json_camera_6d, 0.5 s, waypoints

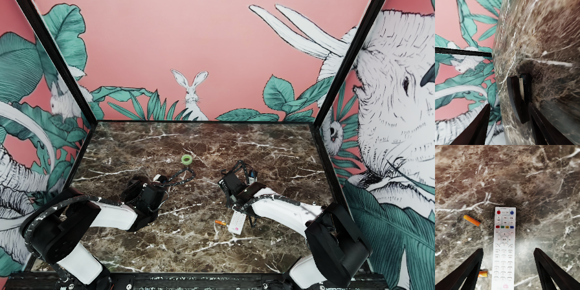R 103 215 873, 13 23 96, 94 27 -19, 77. L -319 164 914, -52 -34 78, 36 74 56, 57. Camera 882, 1 -63 -77
{"right": {"position": [0.103, 0.215, 0.873], "rotation": [0.300, -0.936, 0.182, 0.945, 0.266, -0.193], "gripper": 0.077}, "left": {"position": [-0.319, 0.164, 0.914], "rotation": [0.776, -0.573, 0.263, 0.360, 0.745, 0.562], "gripper": 0.057}}

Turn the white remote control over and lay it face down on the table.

{"right": {"position": [0.090, 0.237, 0.868], "rotation": [0.329, -0.903, 0.276, 0.937, 0.274, -0.219], "gripper": 0.077}, "left": {"position": [-0.312, 0.144, 0.887], "rotation": [0.763, -0.594, 0.255, 0.377, 0.729, 0.571], "gripper": 0.057}}
